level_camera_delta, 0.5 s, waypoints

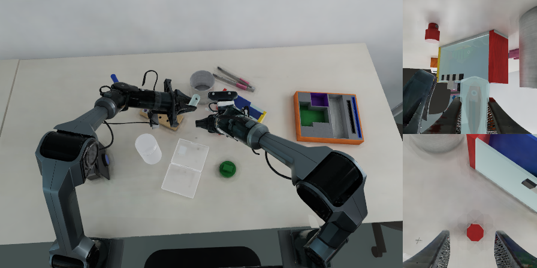R 57 771 362, -5 90 42, 100 4 2, 41. L -38 744 414, 87 48 13, -16 1 99, 22. Camera 860, -1 92 39, 100 1 0

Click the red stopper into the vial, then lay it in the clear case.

R505523487508507495501 L500500500500500500478
